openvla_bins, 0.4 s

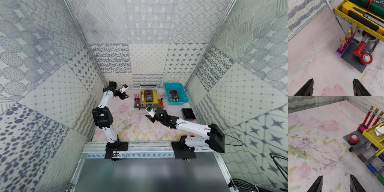R 35 171 759, -70 -8 71, 54 -70 46, 40. L -195 -13 889, 56 10 82, 61 61 -50, 60. Camera 887, 0 -63 -77

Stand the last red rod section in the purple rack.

128 128 128 128 128 128 111 134 129 137 129 128 127 166
